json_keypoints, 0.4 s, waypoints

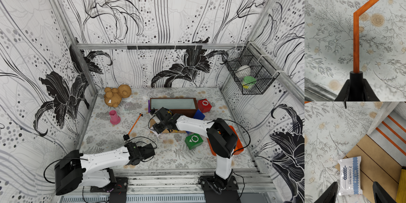R 331 26 77, 40 32 -86, 66 -75 3, 57. L 147 189 79, 44 22 -87, 41 -91 -2, 17. Camera -146 69 908, 64 -1 -77, -2 -100 0
{"right": {"points": [283.0, -13.0, 179.2, 305.9, 54.9, 75.5, 357.0, -3.1, 77.7]}, "left": {"points": [94.3, 163.0, 183.7, 154.8, 172.2, 78.9, 139.8, 205.6, 79.6]}}

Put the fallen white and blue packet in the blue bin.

{"right": {"points": [280.2, -7.2, 170.1, 300.1, 64.2, 68.0, 353.7, 7.5, 68.6]}, "left": {"points": [94.5, 162.9, 184.0, 151.4, 179.6, 79.1, 143.3, 197.8, 79.5]}}
